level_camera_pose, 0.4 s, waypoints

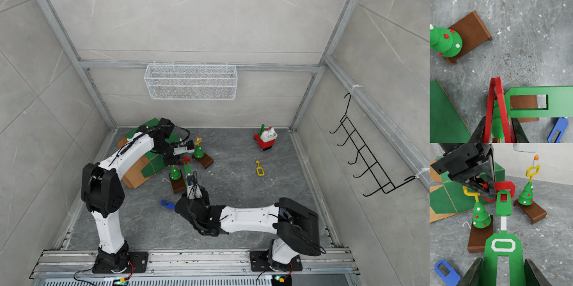R -80 719 365, -26 39 88, 96 0 28, 43. L -149 731 502, 40 91 10, 24 0 -97, 25. Camera 876, 2 76 65, 100 -2 0
R480680341474539588596500528043 L463683375540591510524500403025

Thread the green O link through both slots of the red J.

R480680343473538588596500530000 L463683375539591510525500403012
